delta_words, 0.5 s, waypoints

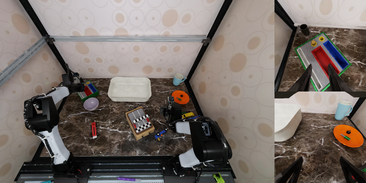R 243 724 450, 3 50 87, 100 -6 0, 92. L -453 685 608, -6 70 71, 100 0 8, 39. Camera 795, 1 77 64, 100 -1 0

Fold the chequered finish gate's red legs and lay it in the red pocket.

R right 0 L right 152 up 66 near 135 cw 25 tipleft 2 open 1
